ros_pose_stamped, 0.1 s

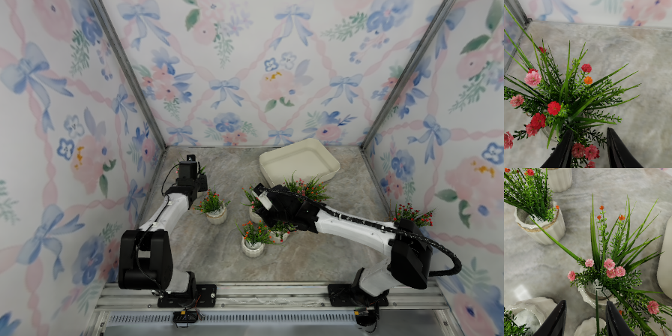R 270 35 147, 48 50 -72, 73 -69 0, 34. L 416 311 141, 74 8 -67, 10 -99 -1, 35. Camera -111 79 884, 62 -1 -78, 0 -100 0
right_pose: {position: {x: 0.2700, y: 0.0347, z: 0.1475}, orientation: {x: -0.852, y: -0.368, z: -0.343, w: 0.147}}
right_gripper: {position: 0.0344}
left_pose: {position: {x: 0.4156, y: 0.3110, z: 0.1413}, orientation: {x: -0.912, y: -0.045, z: -0.407, w: 0.023}}
left_gripper: {position: 0.0346}

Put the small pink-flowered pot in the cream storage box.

right_pose: {position: {x: 0.2850, y: 0.0558, z: 0.1244}, orientation: {x: -0.850, y: -0.368, z: -0.346, w: 0.148}}
right_gripper: {position: 0.0336}
left_pose: {position: {x: 0.4157, y: 0.3110, z: 0.1414}, orientation: {x: -0.912, y: -0.045, z: -0.407, w: 0.023}}
left_gripper: {position: 0.0338}
